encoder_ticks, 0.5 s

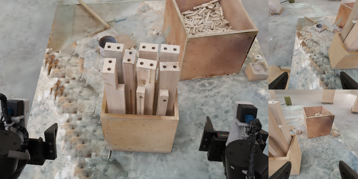R joints 46 48 54 -28 44 15, 265 -194 329, 96 0 -27, 0 -100 1, 85. L joints -36 39 59 -51 -33 -17, 221 250 320, 91 0 -42, 0 -100 0, 92. Camera -71 -8 882, 60 5 -80, 9 -100 0
2569,2594,2662,1727,2546,2222,85,1633,2487,2725,1467,1677,1853,92

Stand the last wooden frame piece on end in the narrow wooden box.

2510,2560,2717,1549,2461,2259,90,1633,2487,2725,1467,1677,1853,91
